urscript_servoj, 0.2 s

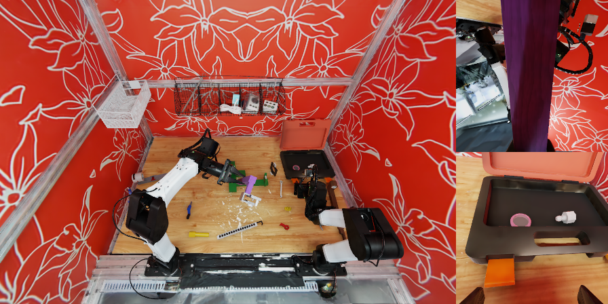R joints 3 83 16 40 10 -5, 353 -322 66, 88 -16 -44, -10 -98 15, 77. L joints -24 95 81 -50 73 -90, 250 10 261, -29 -92 -26, 82 -38 44, 22. Camera -138 59 881, 65 1 -76, 0 -100 -1
servoj([0.0452, 1.4445, 0.2782, 0.6915, 0.1803, -0.0826]) # right
rq_move(52) # right
servoj([-0.4206, 1.6644, 1.4097, -0.8685, 1.2768, -1.5667]) # left
rq_move(197) # left

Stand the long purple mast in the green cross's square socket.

servoj([0.1006, 1.4094, 0.2749, 0.7539, 0.0703, -0.1011]) # right
rq_move(161) # right
rq_move(255) # left
